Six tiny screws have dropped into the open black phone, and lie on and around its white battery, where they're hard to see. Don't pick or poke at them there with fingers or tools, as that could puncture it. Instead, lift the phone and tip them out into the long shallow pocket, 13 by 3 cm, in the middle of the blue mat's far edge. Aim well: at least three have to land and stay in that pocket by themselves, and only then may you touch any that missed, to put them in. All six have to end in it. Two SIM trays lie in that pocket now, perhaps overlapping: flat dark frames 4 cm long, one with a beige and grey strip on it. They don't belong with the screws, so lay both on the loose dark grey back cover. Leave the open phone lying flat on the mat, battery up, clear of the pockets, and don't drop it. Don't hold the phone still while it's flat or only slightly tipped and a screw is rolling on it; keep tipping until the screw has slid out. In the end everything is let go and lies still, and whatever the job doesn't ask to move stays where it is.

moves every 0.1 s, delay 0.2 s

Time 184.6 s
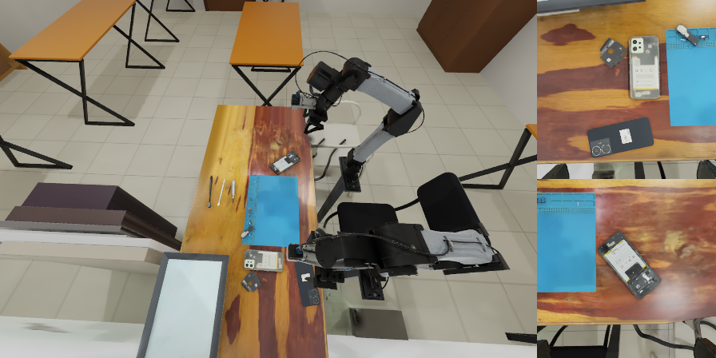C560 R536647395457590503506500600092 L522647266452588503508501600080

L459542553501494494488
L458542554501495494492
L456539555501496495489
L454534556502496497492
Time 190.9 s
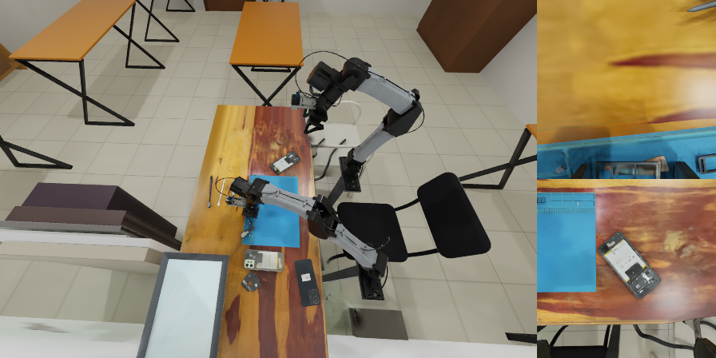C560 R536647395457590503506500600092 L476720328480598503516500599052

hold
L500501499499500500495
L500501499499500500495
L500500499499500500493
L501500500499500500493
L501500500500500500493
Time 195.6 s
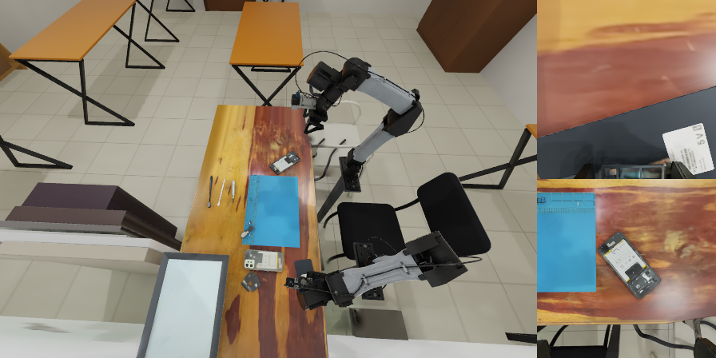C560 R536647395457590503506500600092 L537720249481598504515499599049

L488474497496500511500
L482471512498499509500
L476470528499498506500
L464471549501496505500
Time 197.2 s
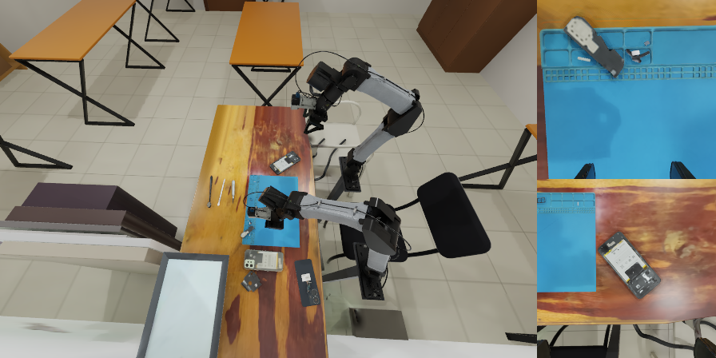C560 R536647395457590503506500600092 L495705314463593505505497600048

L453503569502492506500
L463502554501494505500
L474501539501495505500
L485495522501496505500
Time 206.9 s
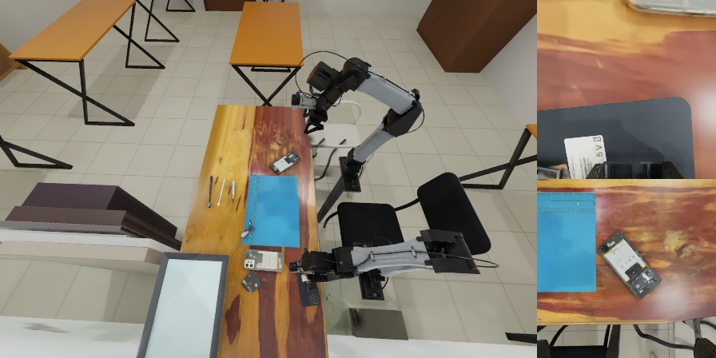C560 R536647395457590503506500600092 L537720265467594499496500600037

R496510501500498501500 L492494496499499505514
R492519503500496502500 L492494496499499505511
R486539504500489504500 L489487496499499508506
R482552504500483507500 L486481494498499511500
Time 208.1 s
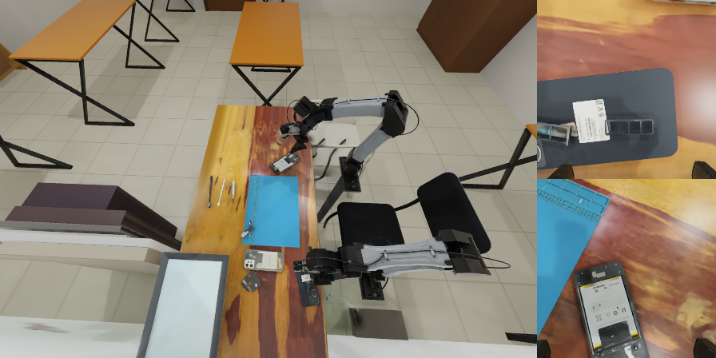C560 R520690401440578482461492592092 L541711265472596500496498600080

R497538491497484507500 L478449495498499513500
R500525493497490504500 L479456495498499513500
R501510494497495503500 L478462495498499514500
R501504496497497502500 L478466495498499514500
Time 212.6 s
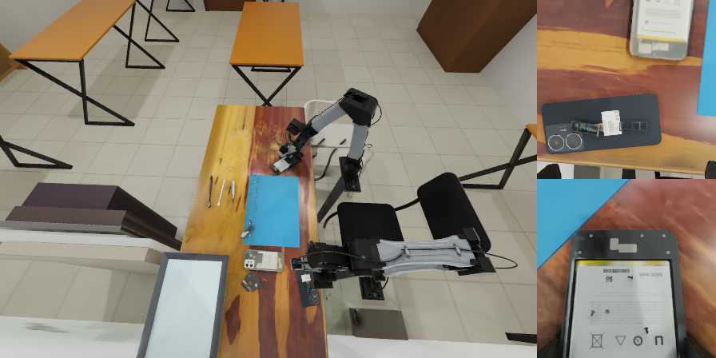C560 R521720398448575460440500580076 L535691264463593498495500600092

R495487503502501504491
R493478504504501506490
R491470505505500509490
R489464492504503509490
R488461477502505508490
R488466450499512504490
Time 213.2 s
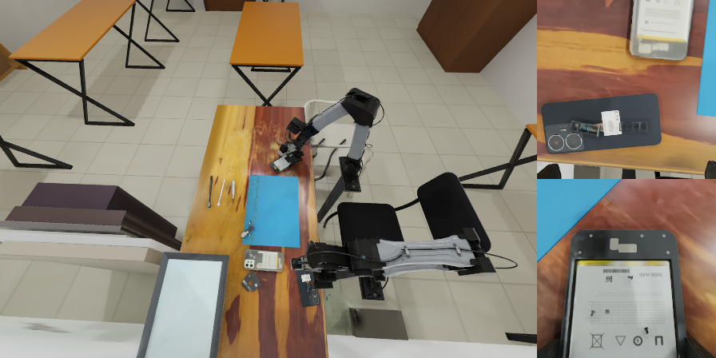C560 R521718399446577465442496581076 L535691264463593498495500600092

R489474431495518501490
R491483422492526498490
R492488427492534496490
R489493432492539496490
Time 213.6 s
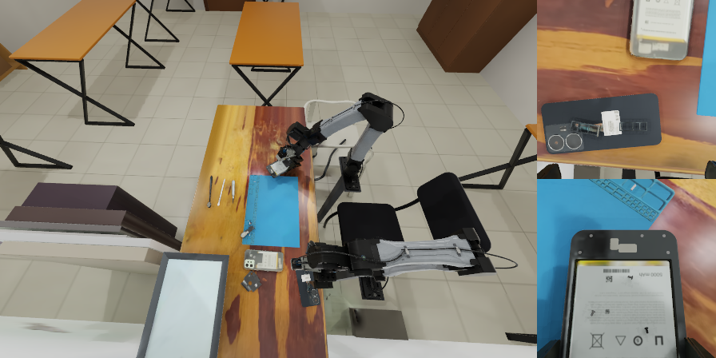C560 R516710383441576473448490585076 L535691264463593498495500600092

R484494437493543497490
R474494440494542500490
R466493440495541503490
R467492450495532506490
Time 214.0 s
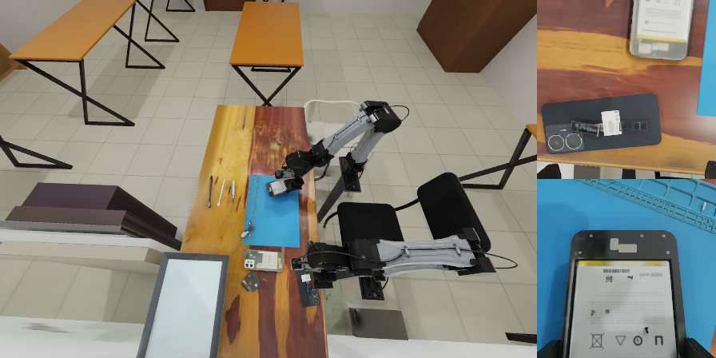C560 R515712356444582487472496596076 L535691264463593498495500600092

R470492458495524507490
R477490474496516507490
R482488481497510507490
R489486488497506506490
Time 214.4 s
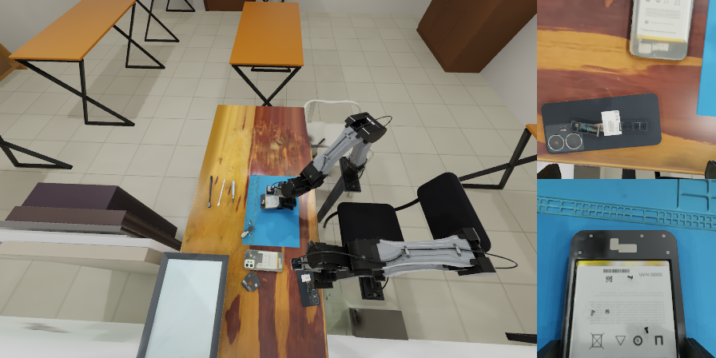C560 R508715339444582503499496600076 L535691264463593498495500600092

R491486491498503506490
R493487492498501505490
R494487492498500505490
R494487491498499505490
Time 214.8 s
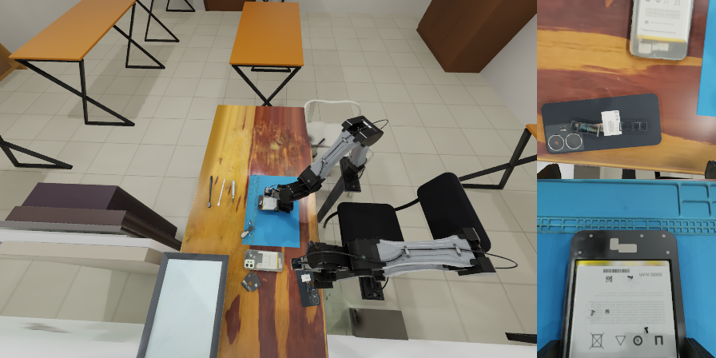C560 R506715337442581506506497600076 L535691264463593498495500600092

R494487491498499505490
R494488492498499504490
R495489494499500503490
R496492497
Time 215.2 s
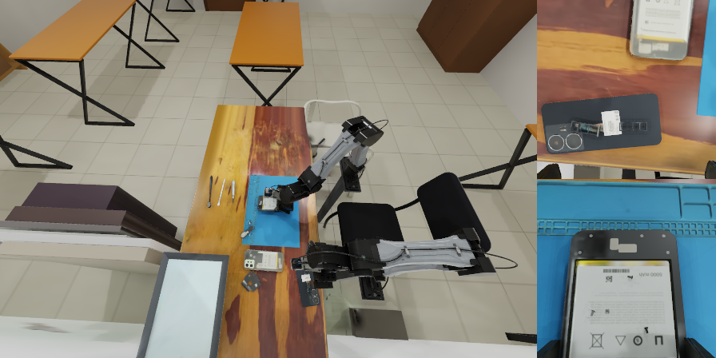C560 R505714336441581506505497600076 L535691264463593498495500600092

R498494498
R500497500
R500497500
R500497500
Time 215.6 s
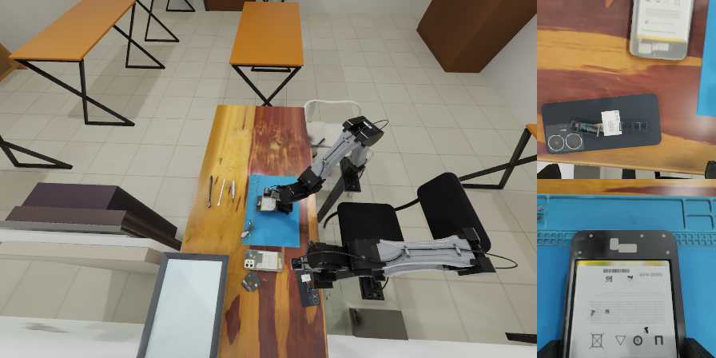C560 R504713335440580505506498600076 L535691264463593498495500600092

R500497500
R500497500
R500497500
R500497500
R500498500
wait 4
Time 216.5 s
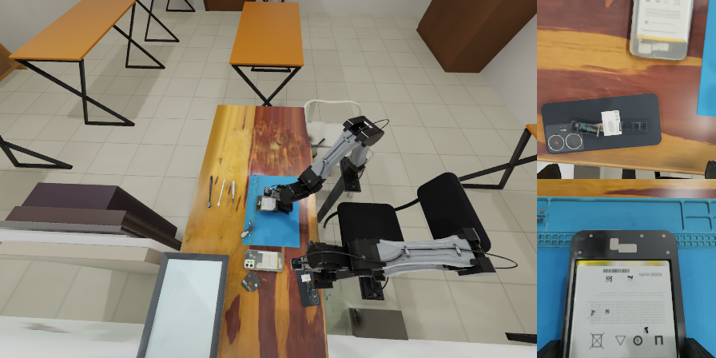C560 R504712335439579505506498600076 L535691264463593498495500600092

R498500497499500498490
R497500494498500497490
R493502493497500495490
R493508495497499492490
R494515498498499489490
R495523500498499488490
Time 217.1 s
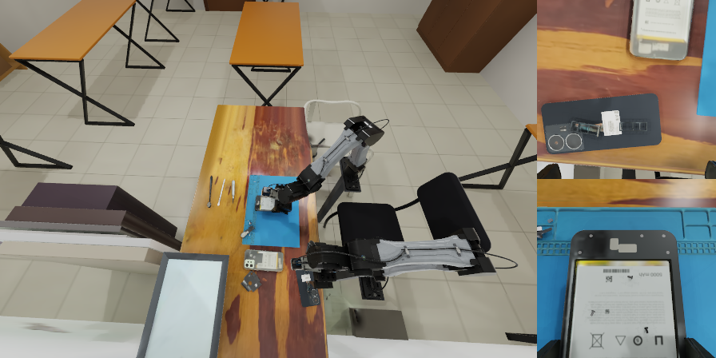C560 R502709334440580504506499600076 L535691264463593498495500600092

R495525503499500488490
R496523503499500489490
R497519502499500491490
R498517503499499492490
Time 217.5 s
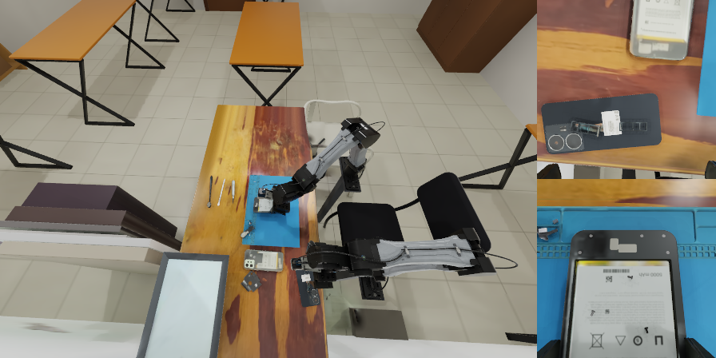C560 R500710332447585503505500600076 L535691264463593498495500600092

R499517504499500492490
R500518504500500493490
R500519504500500493490
R501519504500500493490
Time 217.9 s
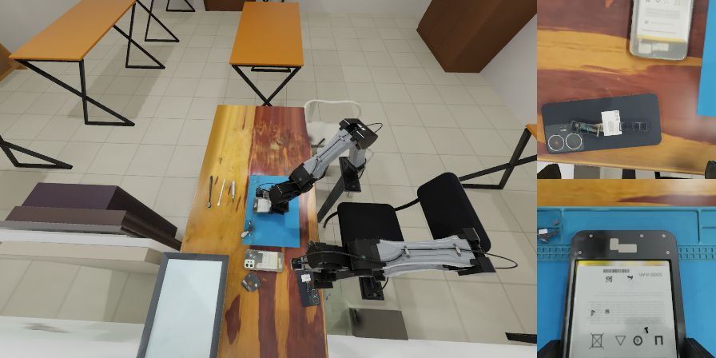C560 R499709332450586502505500600076 L535691264463593498495500600092

R501518504500500493490
R502515504500499494490
R501508501500499496490
hold
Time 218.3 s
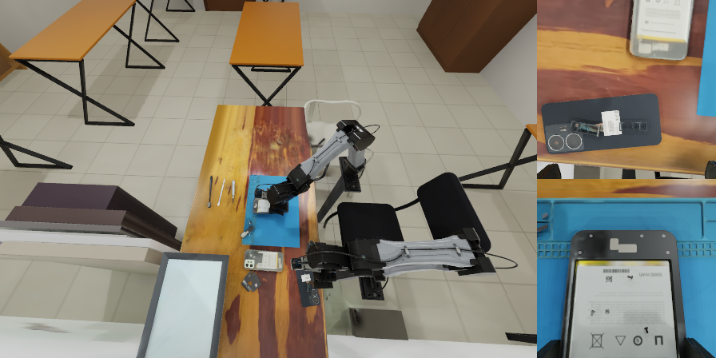C560 R500713333454589503506500600076 L535691264463593498495500600092

hold
R500499500
R501500501500500498490
hold
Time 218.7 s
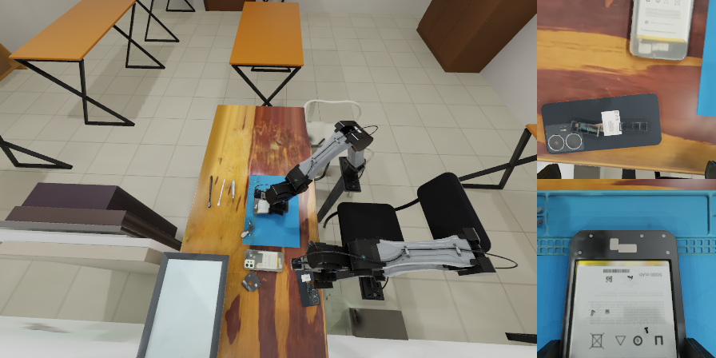C560 R500713333456590502505501600076 L535691264463593498495500600092

R499499501
R499499501500500499490
hold
R500499500500500498490
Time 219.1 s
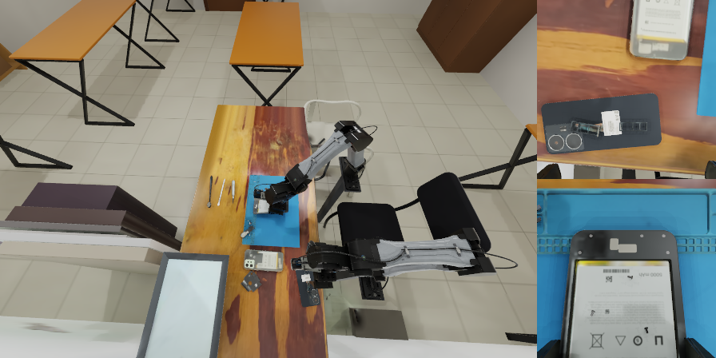C560 R500713333457590502505501600076 L535691264463593498495500600092

hold
hold
R499499500500500499490
hold
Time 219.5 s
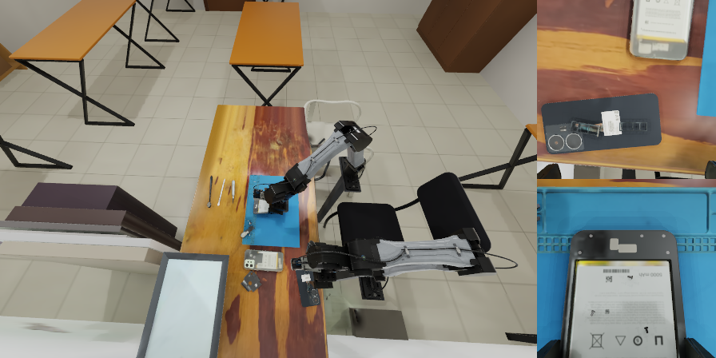C560 R500713333459591502505500600076 L535691264463593498495500600092

R500499500500500498490
hold
R500499500
R500499500500500498490
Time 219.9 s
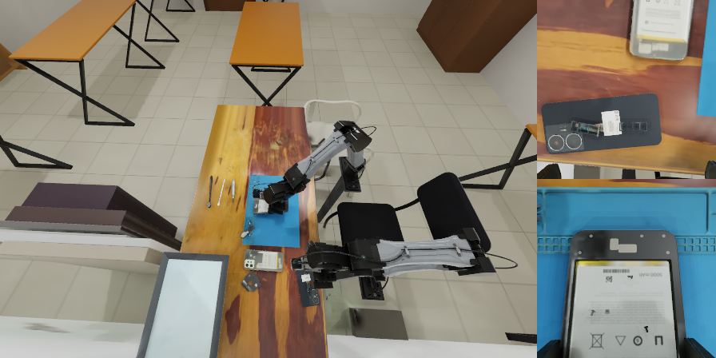C560 R500713333460592502505500600076 L535691264463593498495500600092

hold
R499499500
R499499500499500499490
hold
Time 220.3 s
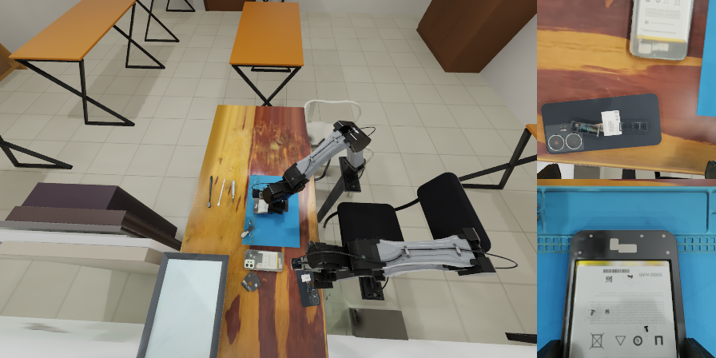C560 R499712333461592502505500600076 L535691264463593498495500600092

R500499500500500498490
hold
hold
R500499499500500499490
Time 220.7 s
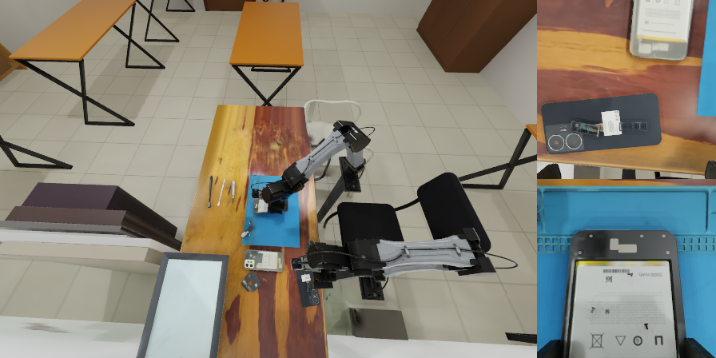C560 R499712333463593502506500600076 L535691264463593498495500600092

hold
R500499500500500498490
R500499500
hold
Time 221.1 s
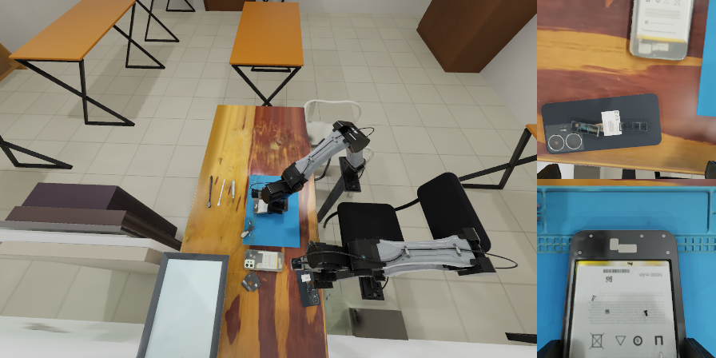C560 R499712333464593502505500600076 L535691264463593498495500600092

R499499500500500498490
hold
hold
R500499501
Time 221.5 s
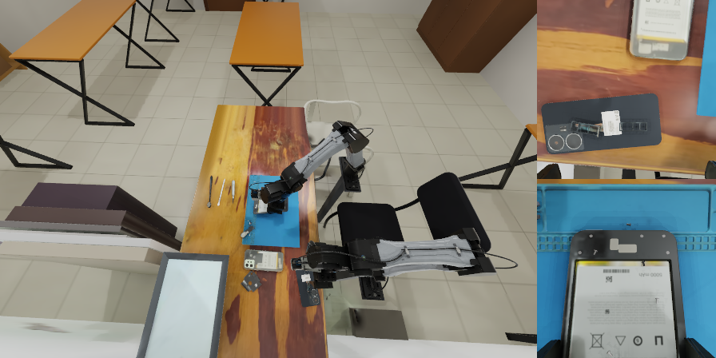C560 R499712333465594502505500600076 L535691264463593498495500600092

R500499501500500498490
hold
hold
R500499500499500499490
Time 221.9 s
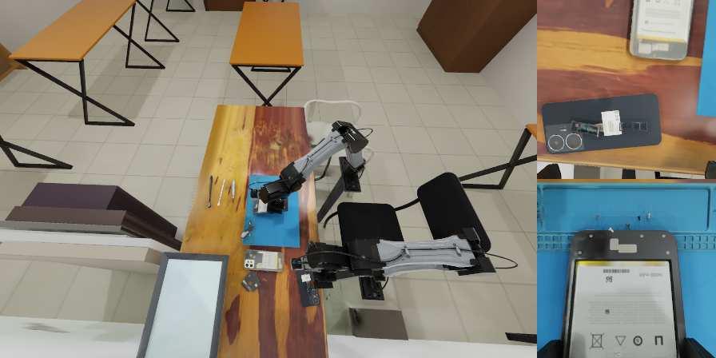C560 R499711333467594502506500600076 L535691264463593498495500600092

R501500500500500498490
R500499500
R499499500500500498490
hold
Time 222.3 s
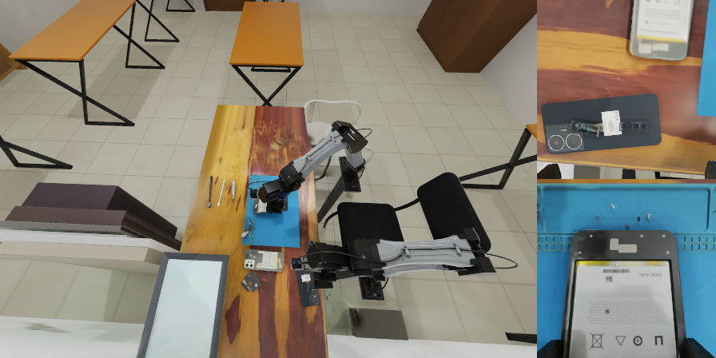C560 R499711333468595502506500600076 L535691264463593498495500600092

hold
R500499500
R500499500500500498490
hold
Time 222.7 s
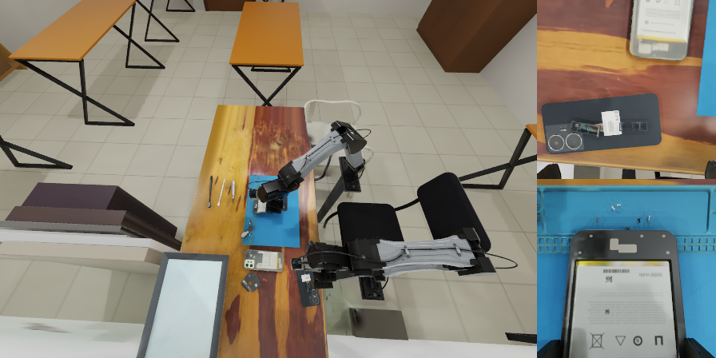C560 R499711333469595501506500600076 L535691264463593498495500600092

hold
R500499500500500498490
hold
hold
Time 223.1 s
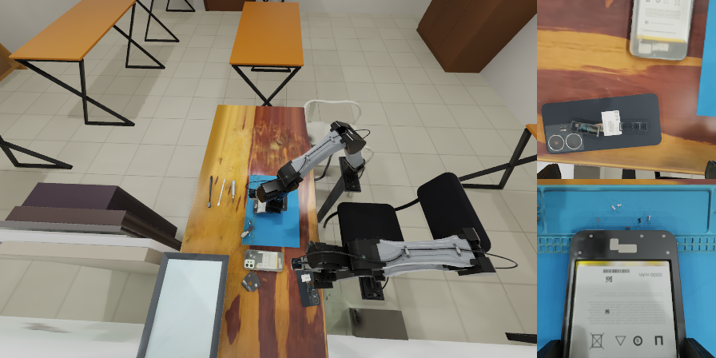C560 R499711333470596501506500600076 L535691264463593498495500600092

hold
R500499500500500498490
hold
hold
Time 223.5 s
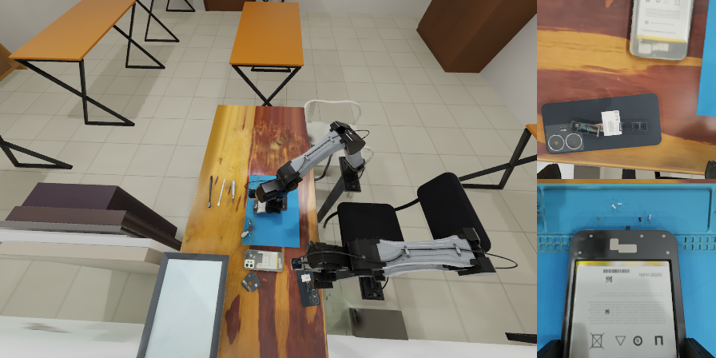C560 R499710333472596501506500600076 L535691264463593498495500600092

hold
hold
hold
hold
R505500500500500504490
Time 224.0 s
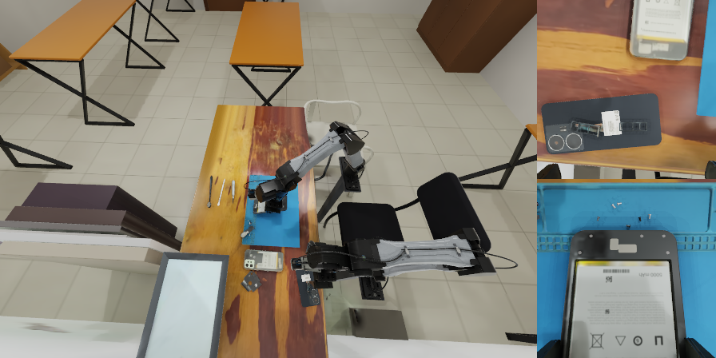C560 R499710333473596501506500600076 L535691264463593498495500600092

R511500499501500510490
R520502501502500516490
R527498503504500521490
R528499501505501523490
